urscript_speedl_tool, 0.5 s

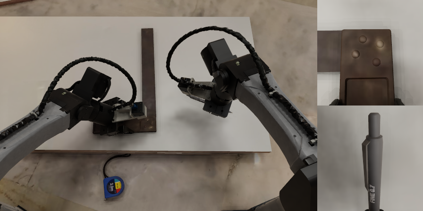R 156 667 277, 0 99 13, 37 -12 92, 8. L -92 707 232, 59 81 2, 3 0 -100, 50. Camera 792, -1 92 38, 100 1 0

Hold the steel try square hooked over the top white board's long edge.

speedl(in_tool([-0.005, -0.006, 0.033, 0.09, -0.10, -0.03]), a=5) # right
rq_move(255) # right
speedl(in_tool([0.000, 0.000, 0.000, 0.01, 0.00, -0.01]), a=5) # left
rq_move(232) # left
